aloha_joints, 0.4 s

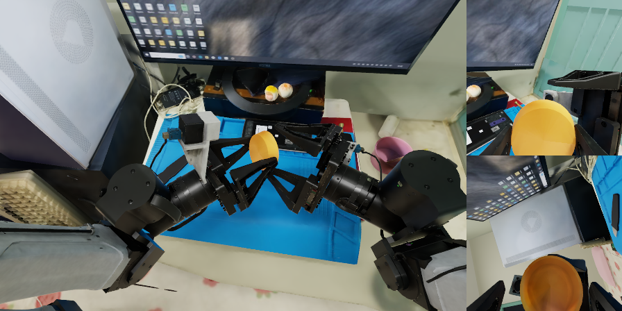R joints 19 73 14 59 -41 109, 272 -41 188, 51 86 0, -29 17 -94, 86. L joints -35 87 15 77 21 -20, 270 -13 187, 56 -83 9, -80 -51 30, 62. Camera 39 -3 542, 53 7 -84, 6 -100 -4
[-0.608, 1.519, 0.266, 1.347, 0.363, -0.350, 0.65, 0.326, 1.281, 0.248, 1.027, -0.710, 1.911, 0.91]

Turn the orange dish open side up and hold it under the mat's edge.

[-0.608, 1.499, 0.275, 1.353, 0.363, -0.349, 0.22, 0.394, 1.273, 0.250, 1.021, -0.609, 1.930, 0.90]
